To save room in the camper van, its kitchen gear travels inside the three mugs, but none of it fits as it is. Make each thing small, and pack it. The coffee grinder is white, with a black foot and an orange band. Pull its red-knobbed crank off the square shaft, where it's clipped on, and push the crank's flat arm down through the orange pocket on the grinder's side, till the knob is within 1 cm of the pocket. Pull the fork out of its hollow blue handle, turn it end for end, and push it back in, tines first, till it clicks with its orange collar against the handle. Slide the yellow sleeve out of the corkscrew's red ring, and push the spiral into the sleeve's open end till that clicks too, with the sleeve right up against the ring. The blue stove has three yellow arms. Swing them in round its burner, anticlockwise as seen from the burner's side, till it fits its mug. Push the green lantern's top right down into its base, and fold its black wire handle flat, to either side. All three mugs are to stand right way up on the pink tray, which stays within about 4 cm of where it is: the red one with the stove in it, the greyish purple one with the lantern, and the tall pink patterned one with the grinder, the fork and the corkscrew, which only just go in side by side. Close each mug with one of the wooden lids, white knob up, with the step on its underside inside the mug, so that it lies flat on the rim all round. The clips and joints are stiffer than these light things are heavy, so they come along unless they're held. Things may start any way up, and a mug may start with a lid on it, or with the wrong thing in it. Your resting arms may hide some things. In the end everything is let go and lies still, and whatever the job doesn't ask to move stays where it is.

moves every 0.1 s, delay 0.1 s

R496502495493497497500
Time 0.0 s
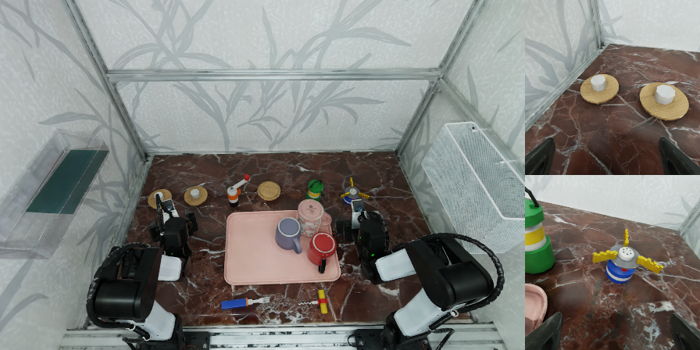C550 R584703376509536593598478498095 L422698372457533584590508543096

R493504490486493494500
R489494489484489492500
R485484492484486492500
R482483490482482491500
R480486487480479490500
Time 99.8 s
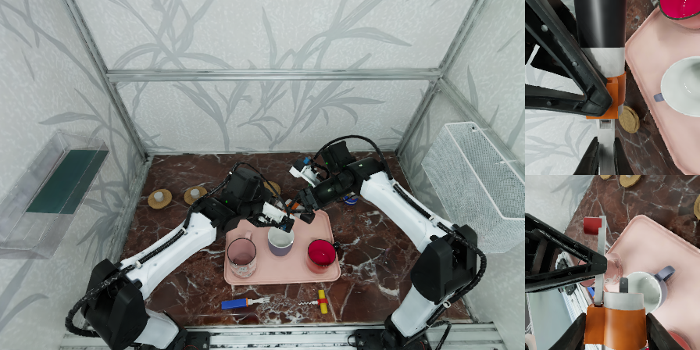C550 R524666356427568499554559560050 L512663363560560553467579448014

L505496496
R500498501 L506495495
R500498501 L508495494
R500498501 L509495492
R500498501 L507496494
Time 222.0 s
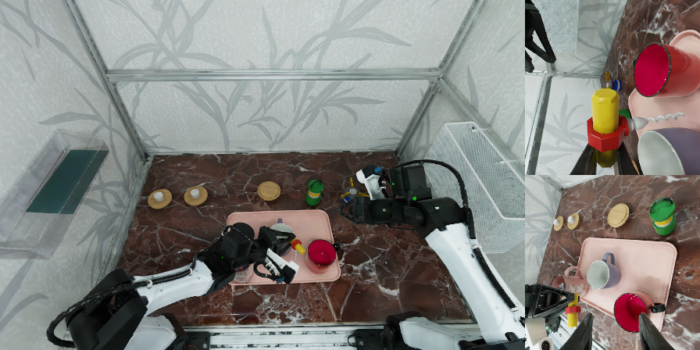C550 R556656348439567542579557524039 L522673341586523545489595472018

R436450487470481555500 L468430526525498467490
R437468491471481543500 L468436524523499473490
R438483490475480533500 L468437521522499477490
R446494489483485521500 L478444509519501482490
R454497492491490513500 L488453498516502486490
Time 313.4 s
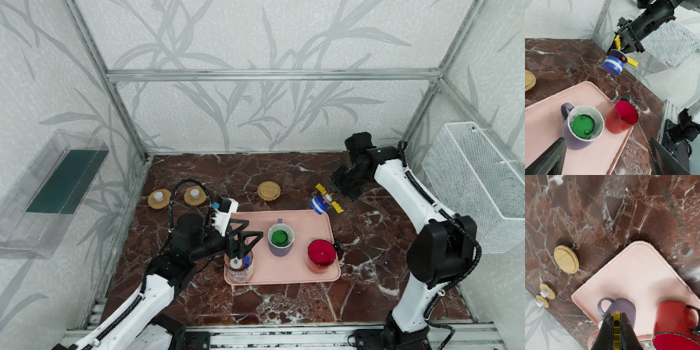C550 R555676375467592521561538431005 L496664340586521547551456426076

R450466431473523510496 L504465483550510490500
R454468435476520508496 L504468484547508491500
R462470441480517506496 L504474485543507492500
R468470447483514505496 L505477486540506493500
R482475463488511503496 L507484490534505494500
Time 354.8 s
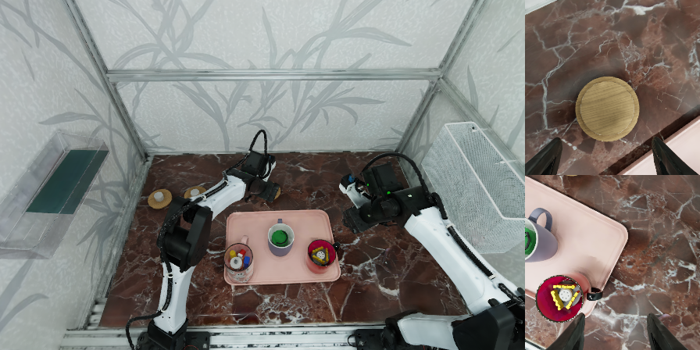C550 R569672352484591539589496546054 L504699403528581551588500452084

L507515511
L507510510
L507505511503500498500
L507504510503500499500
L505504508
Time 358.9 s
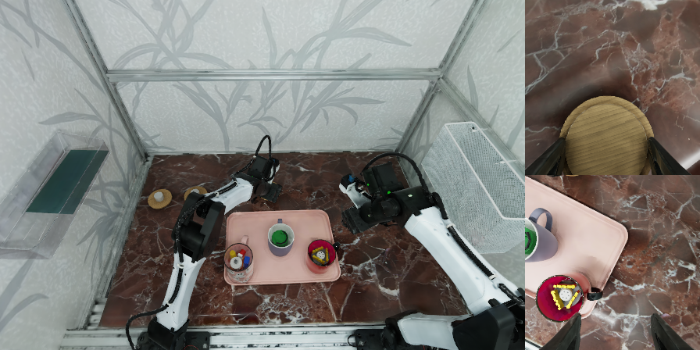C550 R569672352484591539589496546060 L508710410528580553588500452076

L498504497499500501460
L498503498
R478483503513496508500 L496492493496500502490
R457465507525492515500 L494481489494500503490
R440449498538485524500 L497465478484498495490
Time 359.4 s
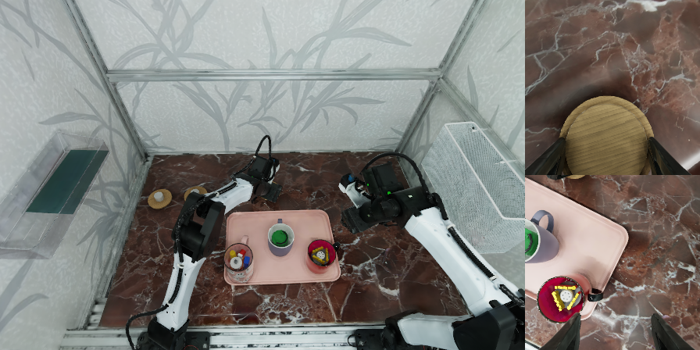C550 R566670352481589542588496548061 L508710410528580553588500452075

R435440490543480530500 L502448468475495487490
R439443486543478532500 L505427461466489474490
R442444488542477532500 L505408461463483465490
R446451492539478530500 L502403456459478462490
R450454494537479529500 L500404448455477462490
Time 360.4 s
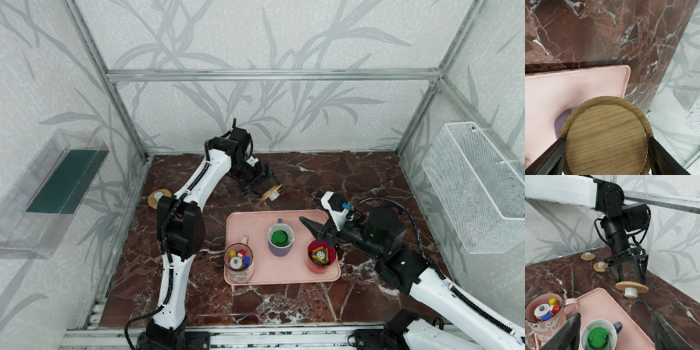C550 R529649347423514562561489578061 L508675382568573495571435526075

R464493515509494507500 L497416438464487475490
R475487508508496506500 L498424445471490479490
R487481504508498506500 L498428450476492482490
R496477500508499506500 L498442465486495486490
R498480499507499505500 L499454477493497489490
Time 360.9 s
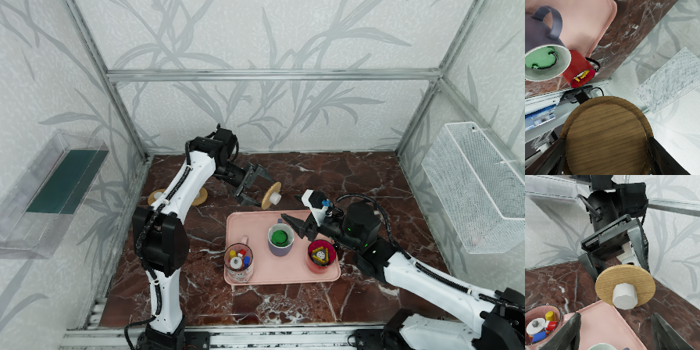C550 R519652352419510557556488582061 L507656364584552482550441563075

R498483498506499504500 L499465485498499492490
R499486498505499504500 L498471489500500493490
R499488498504500503500 L498472490501500493490
R499492498503500502500 L498472490502500493490
R499495498 L498474491503500494490
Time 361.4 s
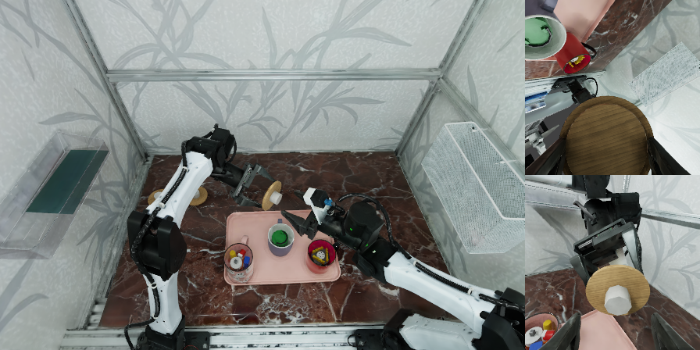C550 R519649352418505557556487581061 L507652361586548481547443568075

R501497500 L499479492503501496490
L500488495
L501497500
L501502502
L501503503
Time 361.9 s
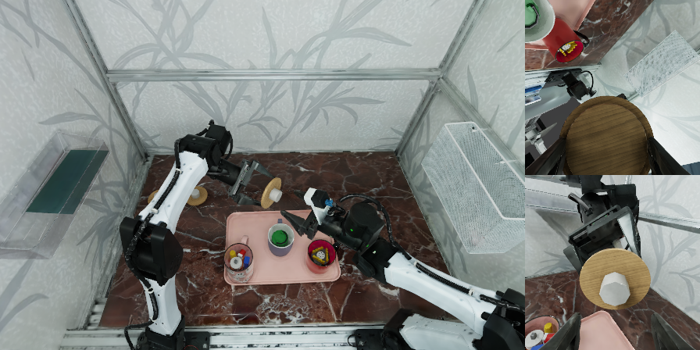C550 R518647352418503557556486582061 L506645358588544481544440567075

L501503503
L501503503
L500503503
L500504503
L500505502
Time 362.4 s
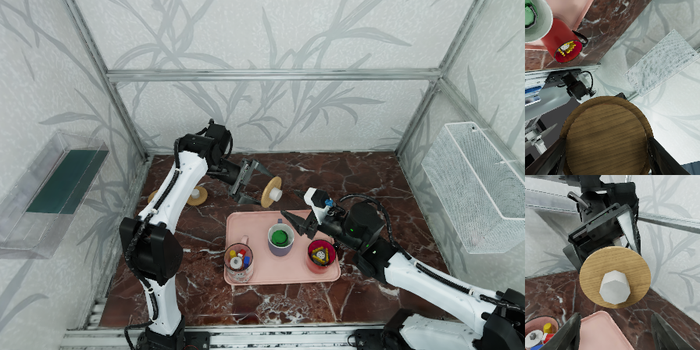C550 R518647352418503557556486581061 L506644359588543482544439566075

L500506502
L500505501
L500503501
L500503501
L500502500
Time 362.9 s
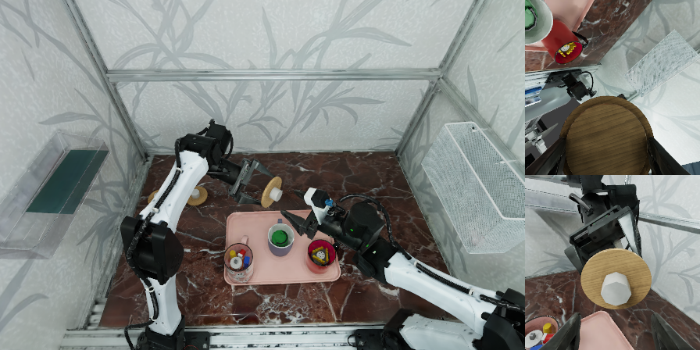C550 R518647352418503557556486581061 L506645359588544481544439566075

hold
hold
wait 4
R493497505
R488494509500501500500
R487494510
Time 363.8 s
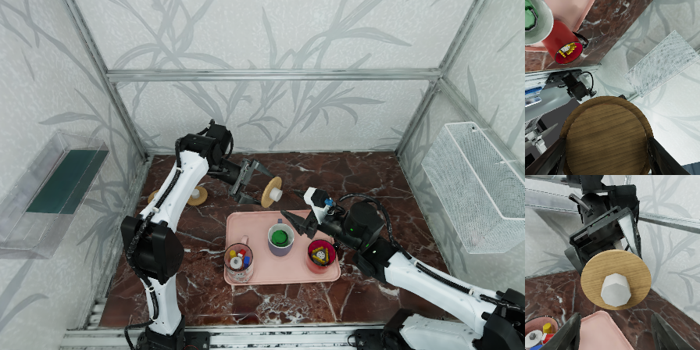C550 R518646352418502558557486581061 L506645359588544481544439566075

R486502508
R487508507
R487509507
R488507507498500499500
R490504505
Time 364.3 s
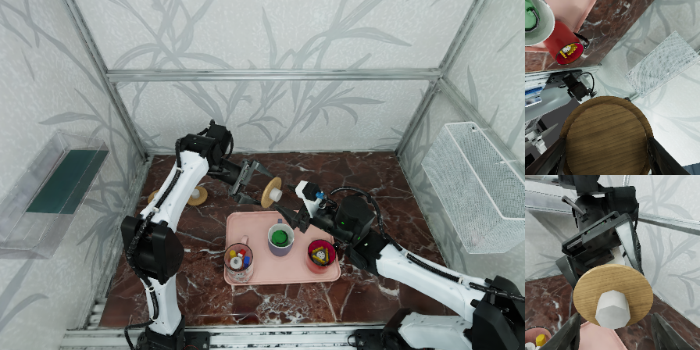C550 R514646356419504558557486581061 L506646359588544481544439566075

R491502505
R490503504
R489504505
R491503504
R493502502
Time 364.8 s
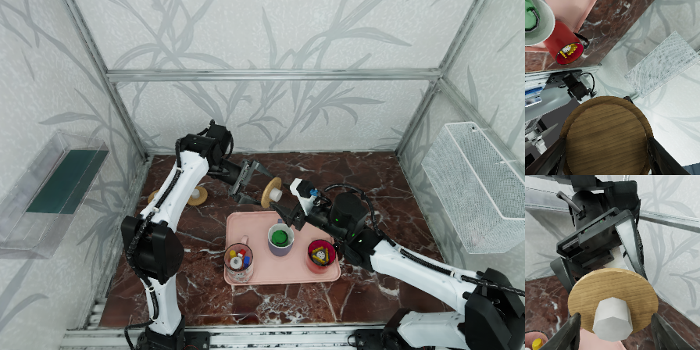C550 R511646357419505558557486581061 L506646359588544481544439566075

R495500501
R496500500
R496500500
R496500500
R496501500
R498500500
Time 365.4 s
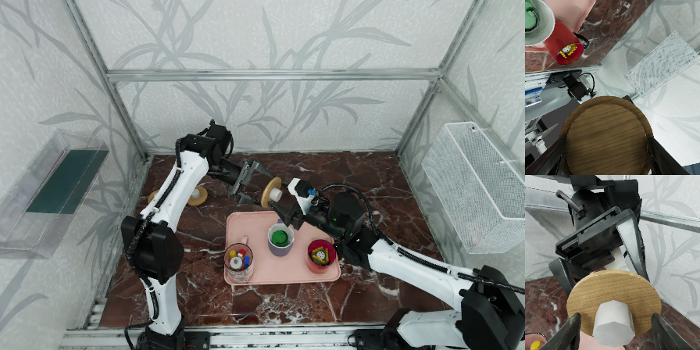C550 R510646358419504558557486581061 L506646359588544481544439566075

hold
hold
hold
hold
R500501500500500500460
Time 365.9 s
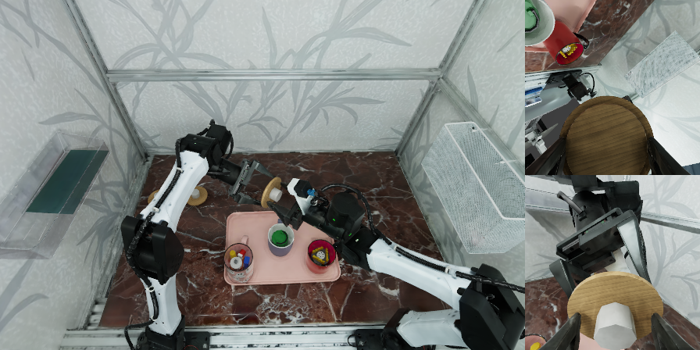C550 R510646358419504558557486581061 L506646359588544481544439566075

R500501500500500499460
R500501500500500499460
R500501501499500500467
R501501501499500500467
R500501501500500500467
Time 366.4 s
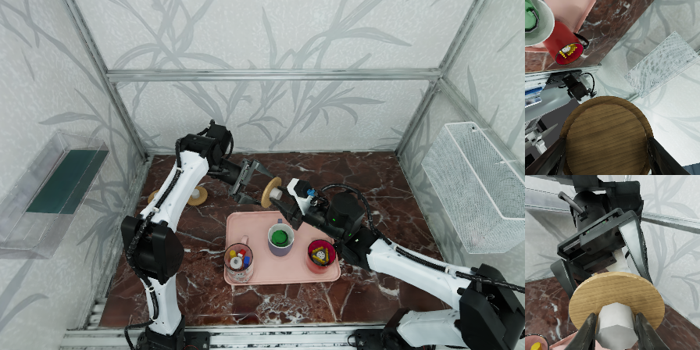C550 R510646358419504558557486581034 L506646359588544482544439566075

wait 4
L500500500500500500514
L500500500500500500514
L500500500500500500513
hold
hold
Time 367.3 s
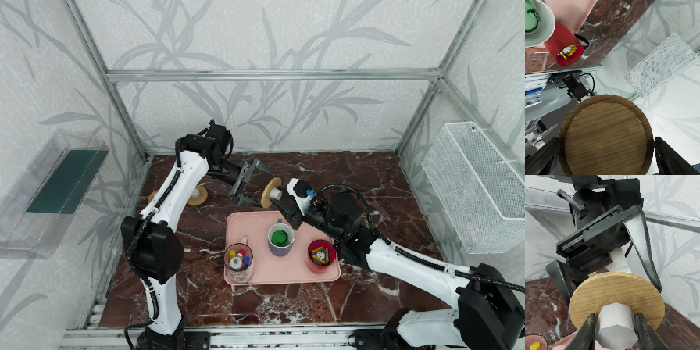C550 R509647358419504558557486581034 L506646360588544482544439566088

hold
R511510491494500495490 L488495496498501500500
R522521484488501490490 L477490492496503500500
R531524478483503486490 L465498503516505507500
R535524475481504484490 L460511518535506514500
R534530475477505480490 L454528515547510524500
R533534477474506478490 L450532509555512531500
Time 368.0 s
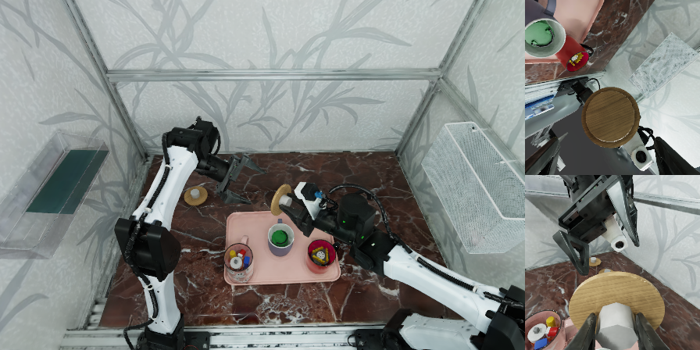C550 R517649352421519558557490581034 L497645361584552487550433555088

R535535478472508475490 L442527504559514536500
R538535477471509474490 L437523506561515540500
R541539474469509471490 L433522511558514542500
R542542472467509469490 L431523513553513544500
R544548470464509466490 L432521512546511544500
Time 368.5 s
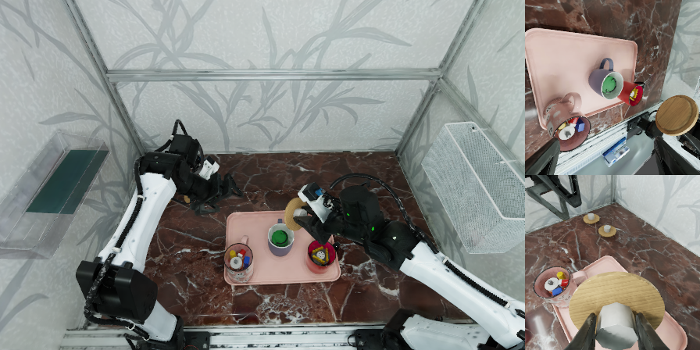C550 R527656346435555553562497579034 L477655355557580518581442503088

R547552468462510463490 L434517510540509543500
R549554467460509460490 L440512509534506540500
R550552467460509459490 L445509508530505537500
R549553469462508461490 L461503512522503527500
R550553469464507462490 L474497516515501518500
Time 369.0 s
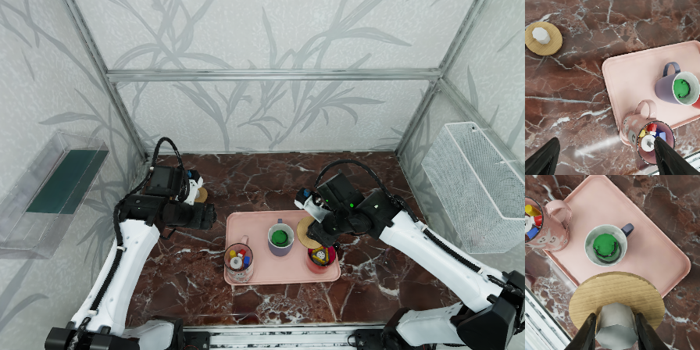C550 R539671340471592526569501573034 L456664350524585547596486477088

R550547467469505467490 L485493519510500511500
R548539467474504472490 L489495517507499507500
R537522473483502481490 L491497514505499505500
R528511476488501487490 L493497512504499504500
R520505480491500491490 L494498510503499503500
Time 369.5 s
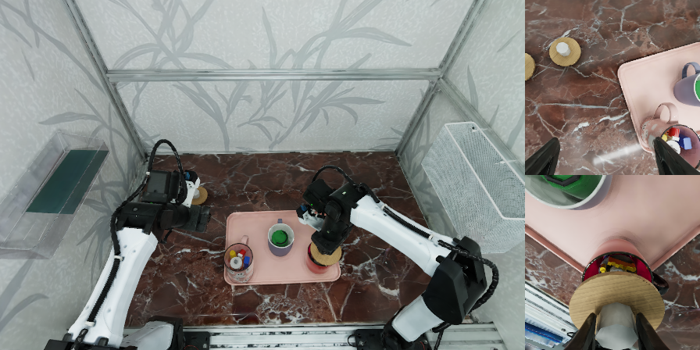C550 R550687335501600500573499568034 L453664352516583554597497475088

R517504482492500492490 L497499507
R516504482492500493490 L498498504
R516504482492500493490 L500498502
R514503484493500494490
R511501488494500495490
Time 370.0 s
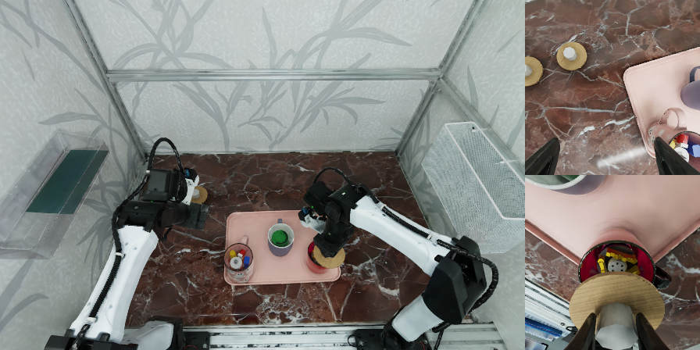C550 R552688333505600496573499568034 L451664355514582555597500476088

R507500492496500497490
R504500496
hold
hold
hold
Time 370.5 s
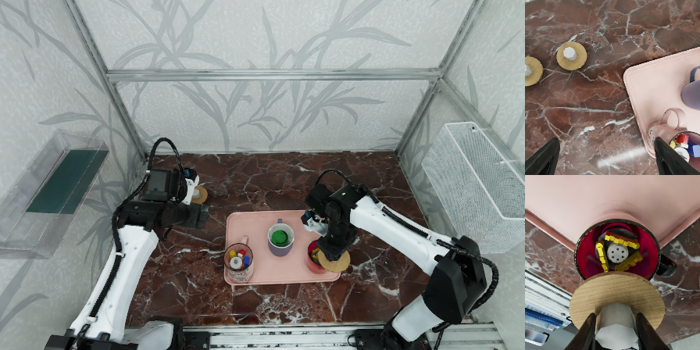C550 R555687330508599492573499568034 L451664355514582555597500476088

hold
hold
hold
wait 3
R493501507
R488503513
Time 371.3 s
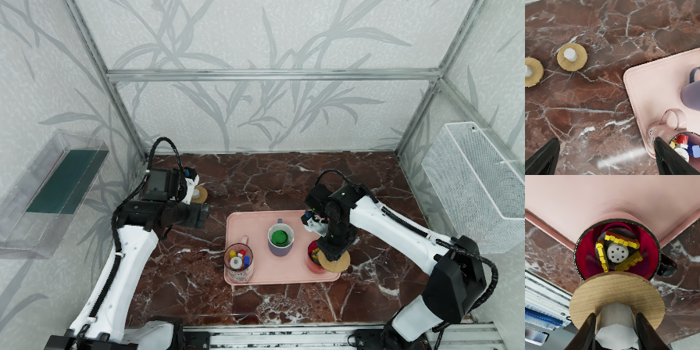C550 R555688330509599492573499568034 L451663355514582556597500476088

R483504518502500501490
R480502521503501502490
R484499517504501503490
R488500513504501503490
R492503507503501502490
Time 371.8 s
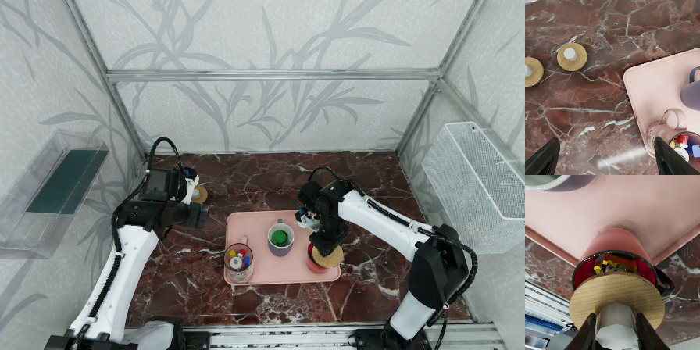C550 R551691335510599490573500568034 L451663355514582556597500476088

R493505506503501502490
R494508505
R493507506
R491506506
R490503508
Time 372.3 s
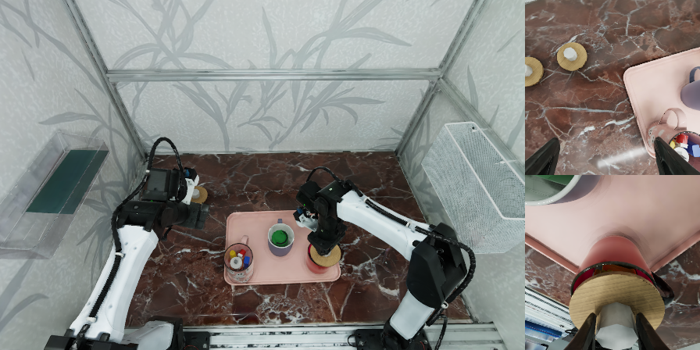C550 R550692336509599492573499568034 L451663355514582555597500476088

R491501507504501503490
R492501506506501505490
R492502505508501507490
R493503505509501509490
R493504505509501509490
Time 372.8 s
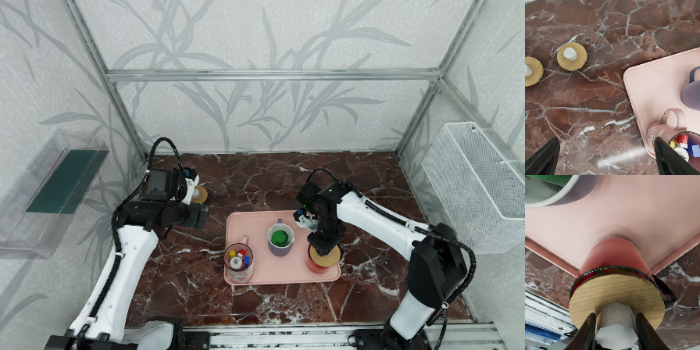C550 R550693337508599493573499568034 L451663355514582555597500476088

R494506504508501509490
R493506505506501507490
R493506505504500505490
R493507505502500503490
R494507504502500503490
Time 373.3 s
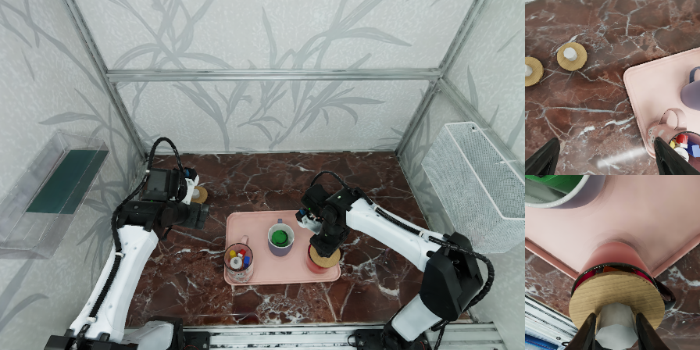C550 R550693336502600500573499568034 L451663355514582555597500476088

R494507504502500502490
R494507504
R494507504
R495507504501501503490
R494507504501501503490
R494507504
R494507504
R494507504
R494507504
R495502503502500503490
R496496503502500503490
R494497504502500503490
R492497505502500503490
R492500505502500503490
R492503505502500503490
R493505505502500503490
R494507505502500503490
R494507505502500503490
R493507505502500503490
R493507505502500503490
R493507505502500503490
R493507505502500503490
R493507505502500503490
R493507505502500503490
R493507505502500503490
R493507505502500503490
R493507505502500503490
R493507505502500503490
R493507505502500503490
R493507505
R494503504
R495499503
R496494502502500503490
R497490502502500503490
R495491503502500503490
R492492506502500503490
R491492506502500503490
R492492506502500503490
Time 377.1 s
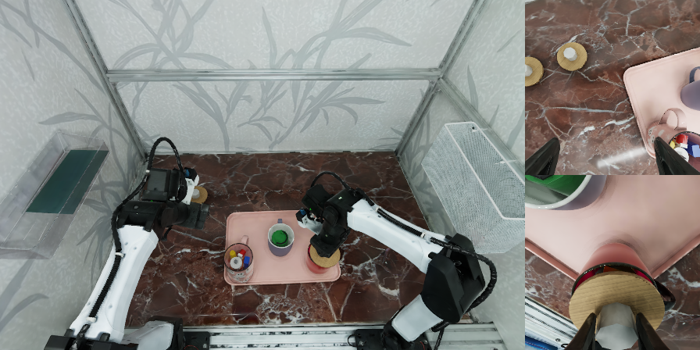C550 R550693336501600501573499568034 L451663355514582555597500476088

R493491505502500503490
R493492505502500503490
R493492505502500503490
R493492505502500503490
R495493503502500503490
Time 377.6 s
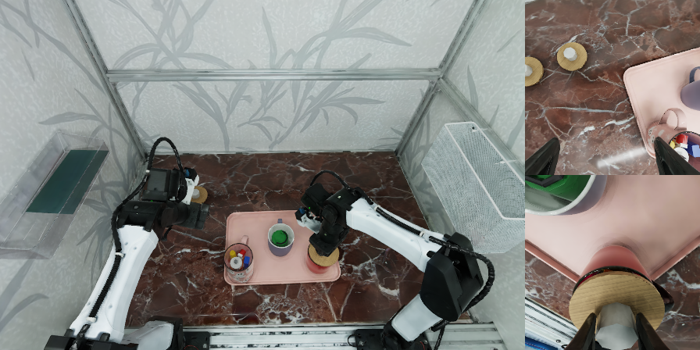C550 R549693337501600501573499568034 L451663355514582555597500476088

R497495501
R499498500
R499498500
R500498500
R500498501
R500498501
R500498500
R500498500
R500498500
hold
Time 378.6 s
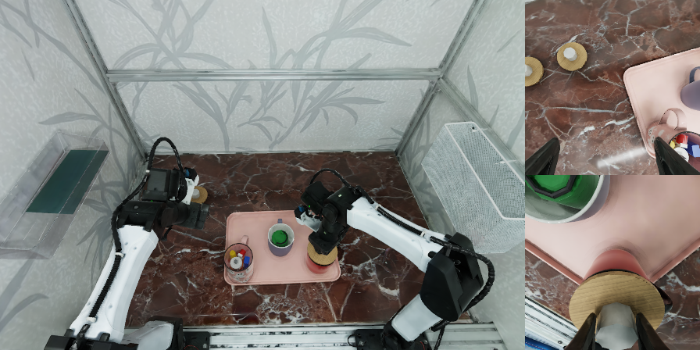C550 R548691338499600502573500568034 L451663355514582555597500476088

hold
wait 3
R500503499
R500506498499500499490
R500509498
R501512497
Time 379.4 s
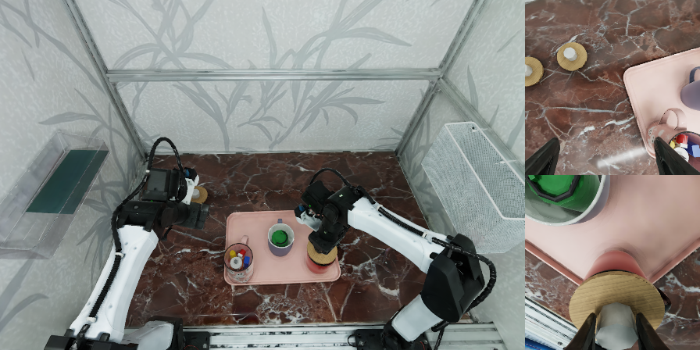C550 R548691338498600503573499568034 L451663355514582555597500476088

R501511497
R502511496
R502511497
R502511496
R502509496
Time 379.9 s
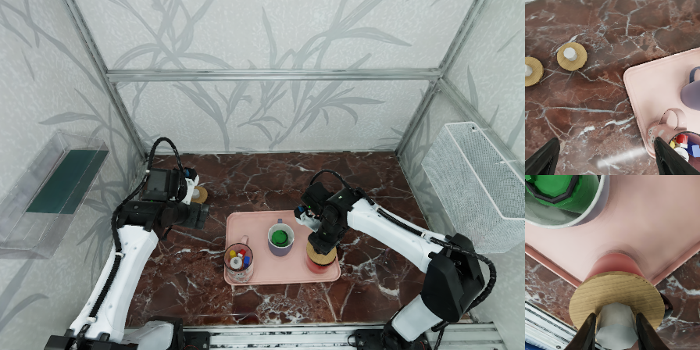C550 R548693339497600504573499568034 L451663355514582555597500476088

R502508496
R502507496
R502507496498500498490
R503507496498500498490
R502507496
R502507496
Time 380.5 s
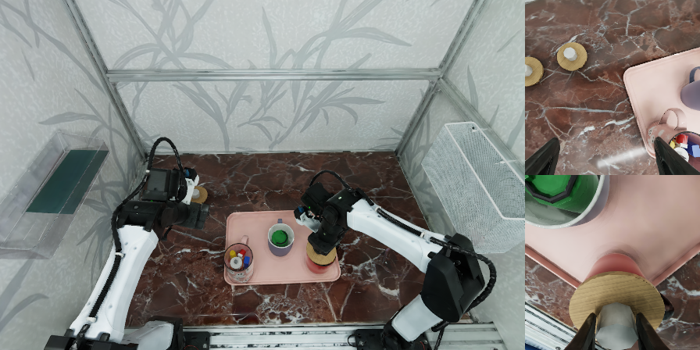C550 R548693339497600504573499568034 L451663355514582555597500476088

R502506496498500498490
R502506496497500498490
R502506496497500498490
R503506496497500498490
R502506496497500498490
R503506496497500498490
R503505496497500498490
R503506496497500498490
R503506496497500498490
R502504496499500499490
R502503496501500500490
R502502497502500501490
R502501497503500501490
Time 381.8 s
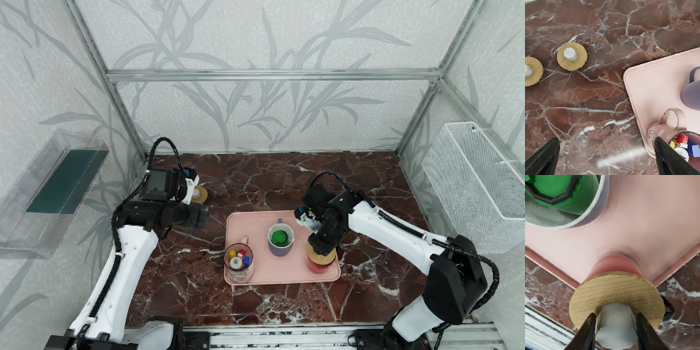C550 R548693338496600506573499568034 L451663355514582555597500476088

R501498499505500502490
R500498500505500503490
R501498500504500502490
R501499500503500502490
R501499499
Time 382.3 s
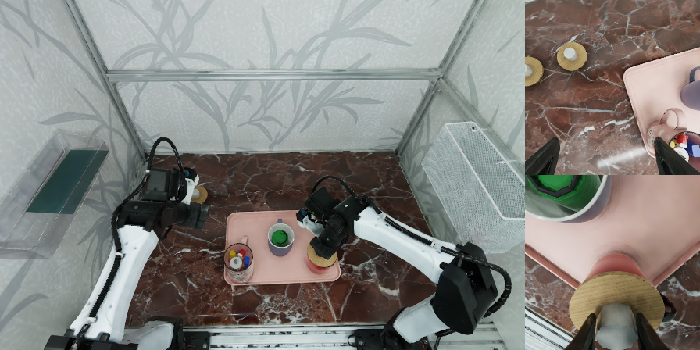C550 R548693337494599510573498568034 L451663355514582555597500476088

R502500498
R501500498
hold
R501501500498501498490
R501502500496501498490
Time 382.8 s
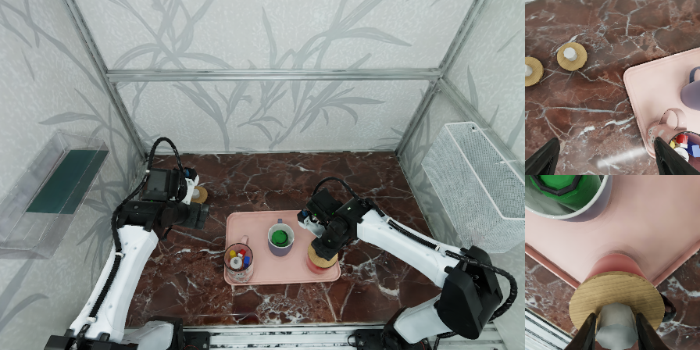C550 R549693337493599511573497569034 L451663355514582555597500476088

R501503500495501497490
R501503500493501496490
R501505500492501496490
R501506500492501495490
R502506499493501496490
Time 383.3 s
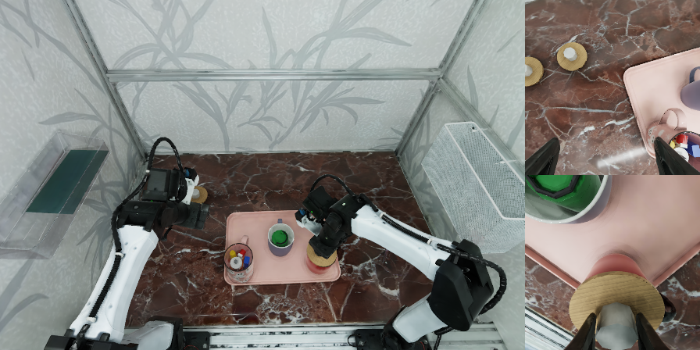C550 R548694338496600507573498569034 L451663355514582555597500476088

R503505498495501497490
R503505497496500498490
R503505497496500499490
R503505497496501499490
R503505496496500499490
R503505496496500499490
R503505497496500499490
R503505496496500499490
R502504496496500499490
R502504496496500499490
R503504496496500499490
R503504496496500499490
R502504496496500499515 L500500500500500500474
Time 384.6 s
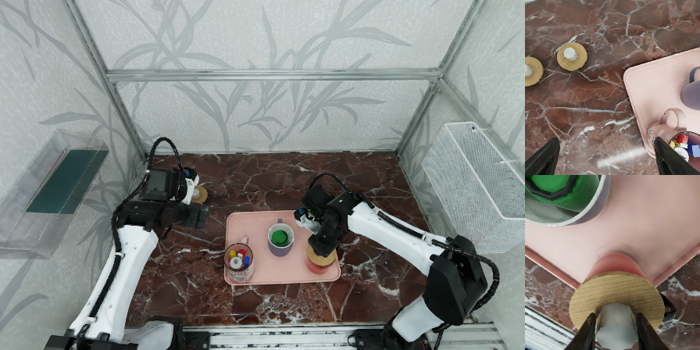C550 R548694338497600506573498568034 L451663355514582555597500476088

R502504496496500498515 L500500499500500500474
R502504496496500498514 L500500500500500500486
hold
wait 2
R504483495497501499500 L495508518502499500500
R508468490496502497500 L490515536504497500500
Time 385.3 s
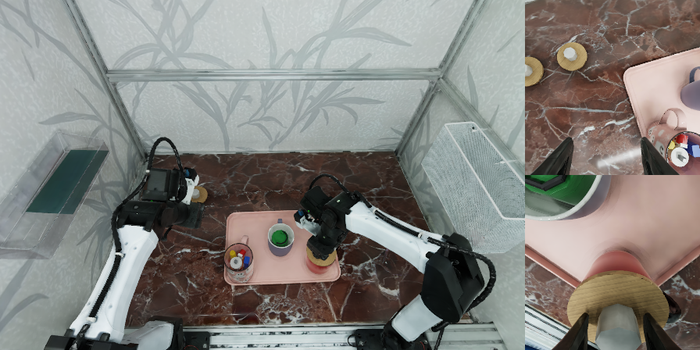C550 R548695337499600502573499568047 L451663355514582556597500476063

R509447508508508507500 L482527551502495500500
R508432529523514518500 L477535558500493501500
R528436540531521522500 L475539560499492501500
R543443545535525522500 L474537562500491501500
R546457542531522517500 L475533565502490501500
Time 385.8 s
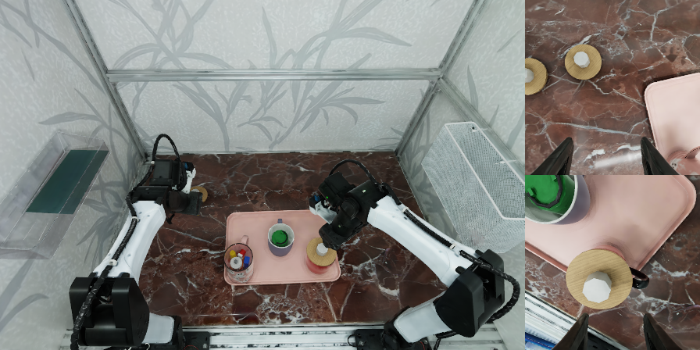C550 R557680341491599513583500556047 L444678372509585552599499485063

R541468540526518512500 L475532566502489501500
R520475533520509508500 L479536560502490501500
R505480524516502506500 L482540553501491500500
R496481516513498504500 L488539539500493500500
R495482513512498503500 L492536531501495500500
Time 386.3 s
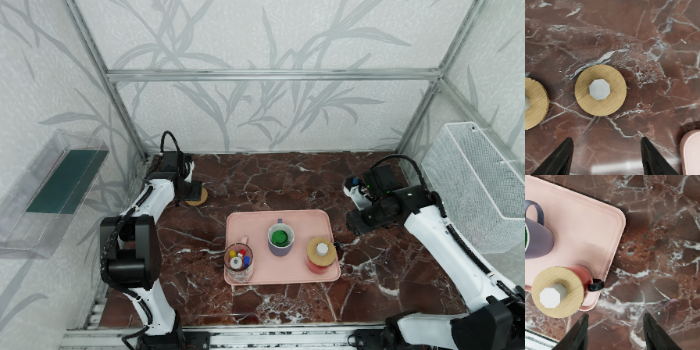C550 R571675349486594532593501537047 L437695394503587549600499495063

R496482512512498503500 L495520519502497501500
R497482512512499503500 L496508512503498501500
R497484511510499502500 L496499508503498501500
R498489508507499501500 L497498506
R499495506504500500500 L498499504
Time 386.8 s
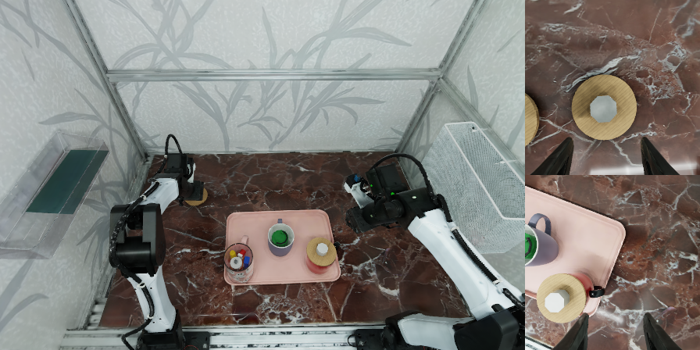C550 R570671351484590539592500538047 L436703399502587549600500497063

R500497504 L498500503
R500498502 L498500503
L499501502
L499502501
L499503500
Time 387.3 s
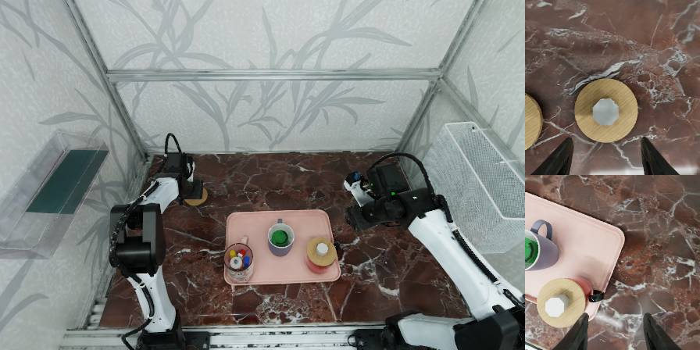C550 R569670352483589542592500539047 L436702400501586551600500499063

L500503499
L500502499
hold
hold
hold
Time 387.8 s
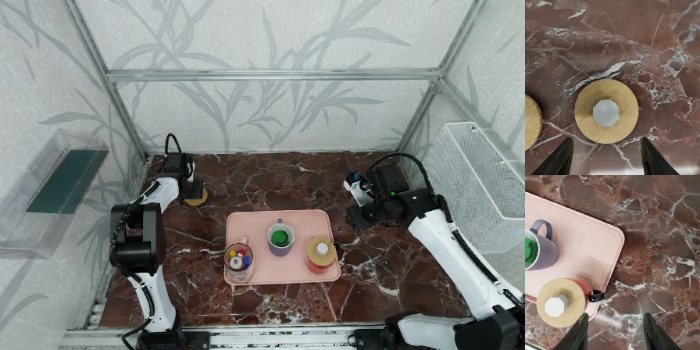C550 R569670352483589542592499539047 L436702401500586550600500499063

L499509506
L499516512501499500500
L499515513
L499514511
L500509510
L500507511502499500500
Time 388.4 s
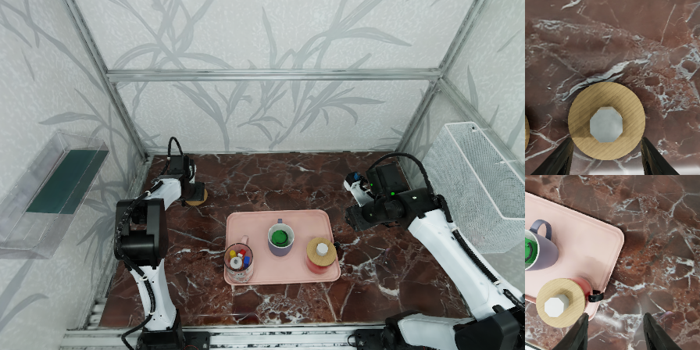C550 R569670352483589542592499539047 L435709403500587549600500500063

L500507510
L500506508
L501505506
L501505506
L501505507
